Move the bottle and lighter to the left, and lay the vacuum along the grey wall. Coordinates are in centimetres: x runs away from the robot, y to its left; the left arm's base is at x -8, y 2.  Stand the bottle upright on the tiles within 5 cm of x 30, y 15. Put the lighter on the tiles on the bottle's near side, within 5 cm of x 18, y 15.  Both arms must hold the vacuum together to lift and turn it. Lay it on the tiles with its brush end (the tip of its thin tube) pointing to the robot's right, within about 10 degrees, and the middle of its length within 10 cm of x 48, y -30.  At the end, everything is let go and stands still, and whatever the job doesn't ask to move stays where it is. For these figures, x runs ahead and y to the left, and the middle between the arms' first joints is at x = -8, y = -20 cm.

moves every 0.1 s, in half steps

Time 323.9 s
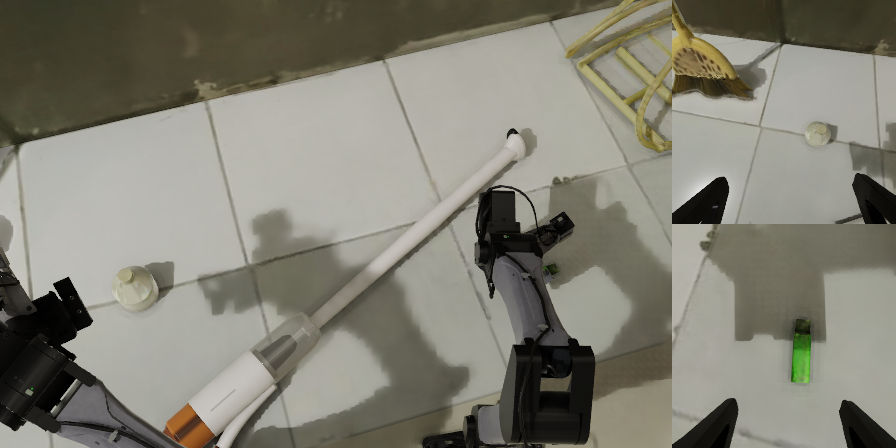C564 R588780365550582527548500412075 L400711324465567566588500547092

R545520500498510500500
R531516498498506500500
R517518495
R510518492
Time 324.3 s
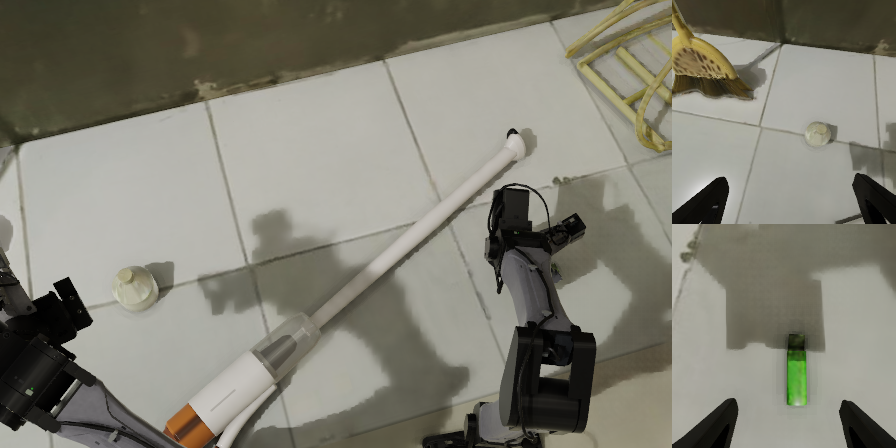C564 R592783367551582525544500410075 L400711324465567566588500547092

R506520489
R505522487
R506522487
R507520485
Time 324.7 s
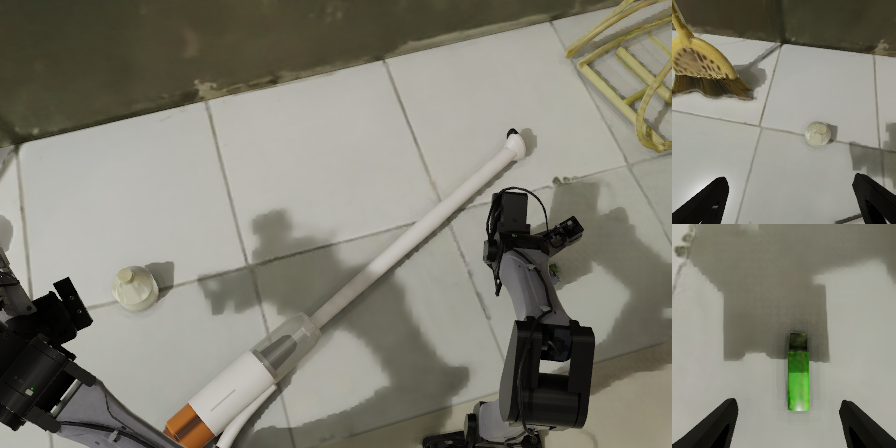C564 R592786367551582525545500410075 L400711324465567566588500547092

R507520485
R505512487
R505508487
R505504487
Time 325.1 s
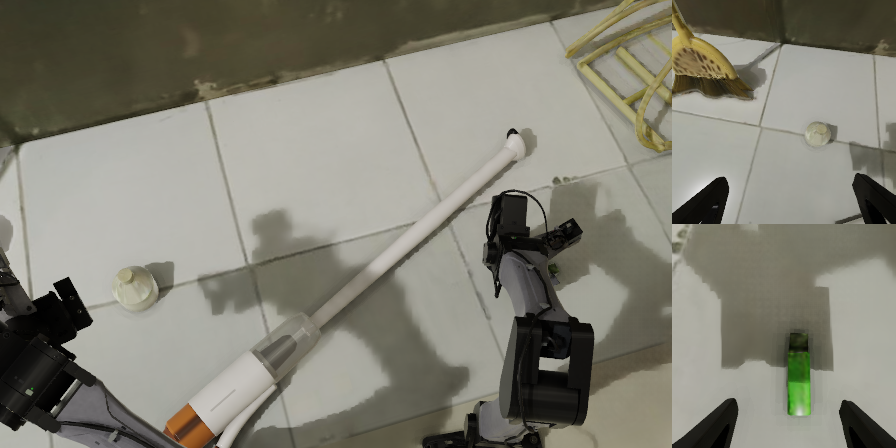C564 R593788367551582525544500410075 L400711324465567566588500547092

R505502485
R503504482
R503504482
R503504482
R503504482
R503504482
R503504482
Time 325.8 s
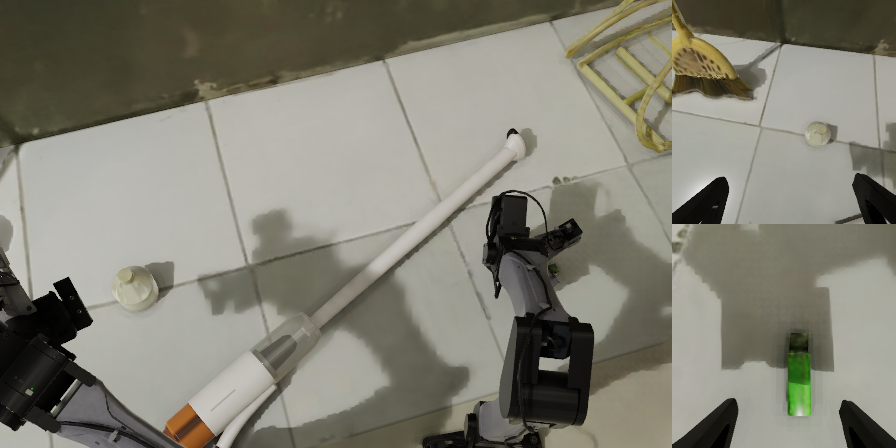C564 R593788367551582525545500411075 L400711324465567566588500547092

R503502484
R502498488
R501494492
R501494494
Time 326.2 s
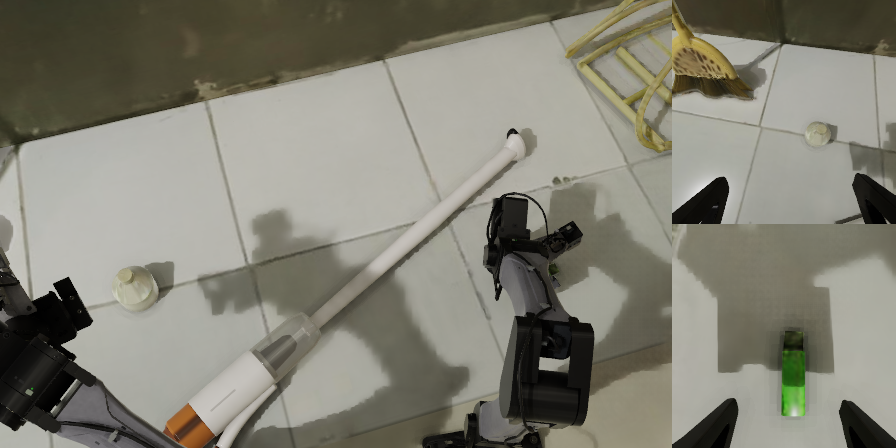C564 R593789366551582524545498411075 L400711324465567566588500547092

R501494494
R501492496
R501492496
R501494496
R501492496
R501492496
R501494494
R501492496
R507510495500502500500
R511528496
R514546499
R513550505
R512544510
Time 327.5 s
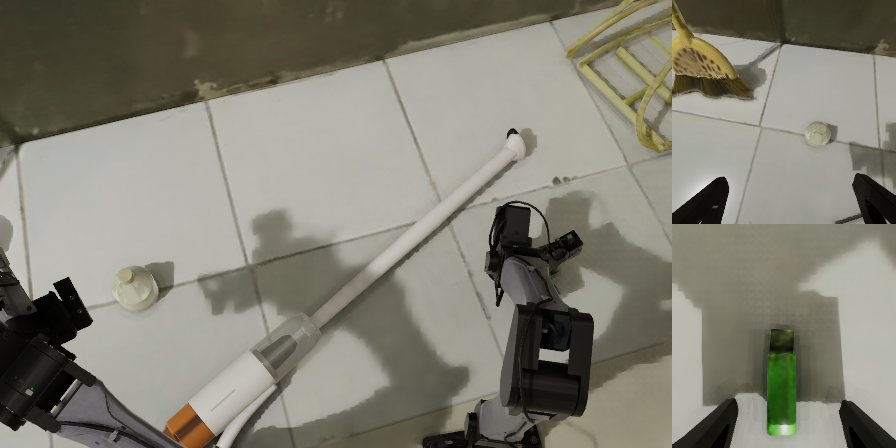C564 R595797364551583521544496410075 L400711324465567566588500547092

R512530514506500499500
R507516516506500499500
R506512513
R504512511
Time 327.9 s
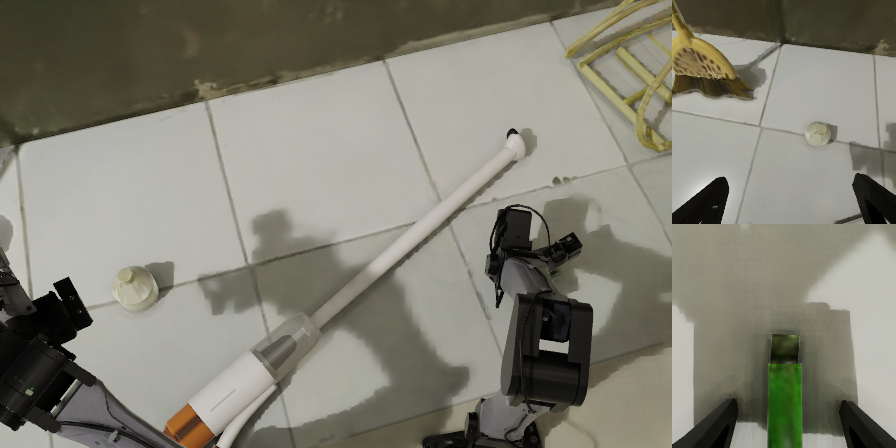C564 R596800365551583523544498410075 L400711324465567566588500547092

R505518507
R506520503
R506522501
R505528497
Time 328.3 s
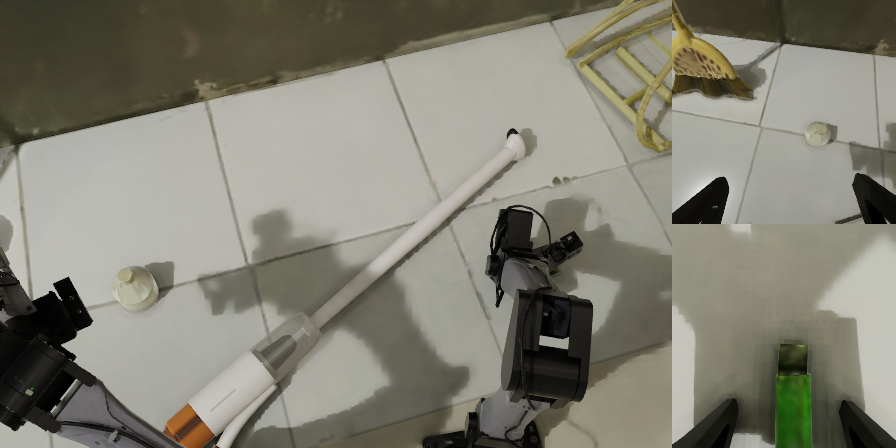C564 R597801367552582525544500410075 L400711324465567566588500547092

R501526492
R498526487493500503500
R497526485493500503495
R495526485493500505495
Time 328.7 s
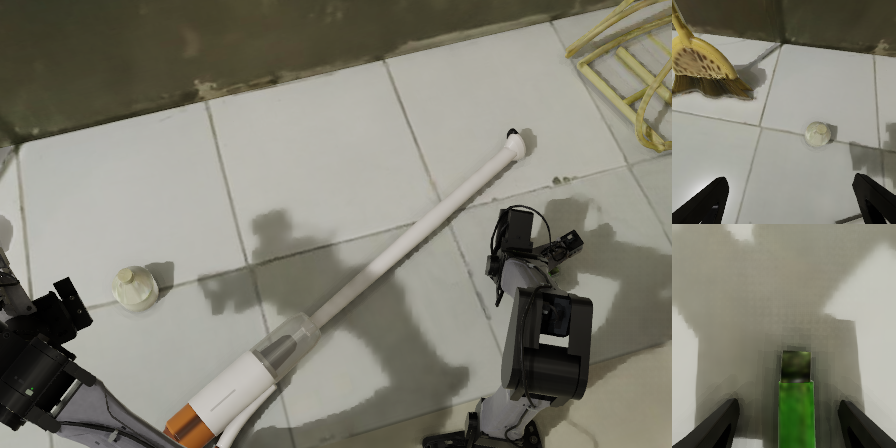C564 R598801368553580527544501410072 L400711324465567566588500547092

R495526485493500505490
R493526484491500504490
R493526484491500504490
R493526482491500506490
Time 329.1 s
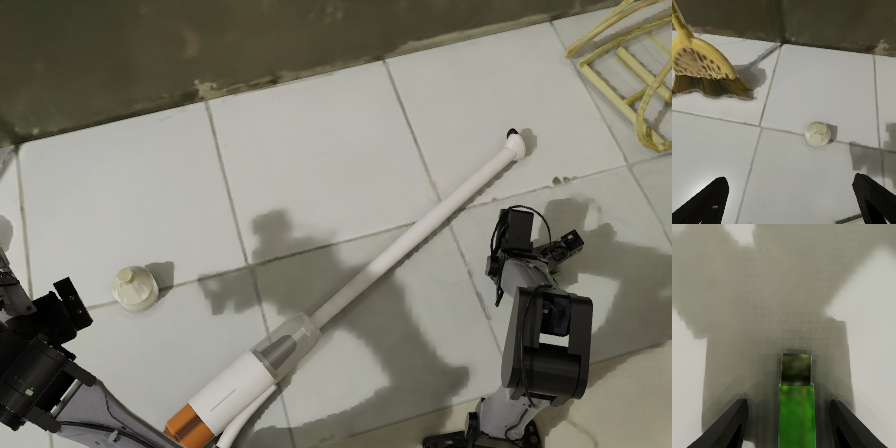C564 R598801369554580527544501410058 L400711324465567566588500547092

R491526482491500506490
R491526482491500506490
R491526480491500506490
R491526480491500506490
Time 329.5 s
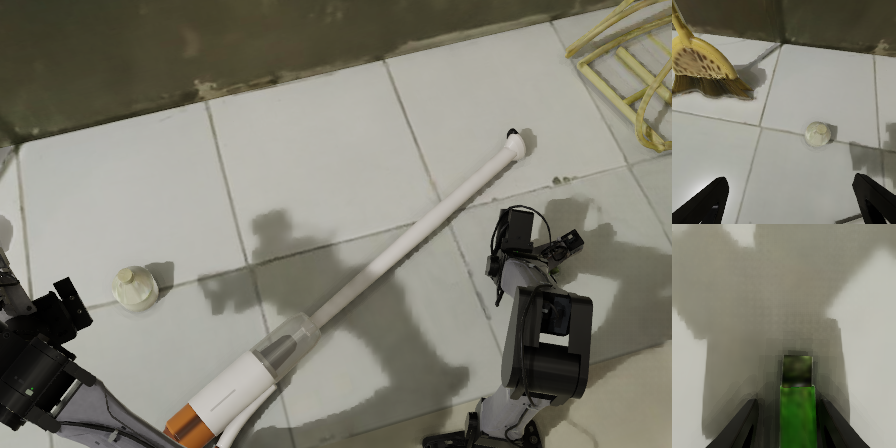C564 R599801369554579527544501410043 L400711324465567566588500547092

R490526480491500506490
R490526480489500506490
R490526480489500506490
R490526478489500506490
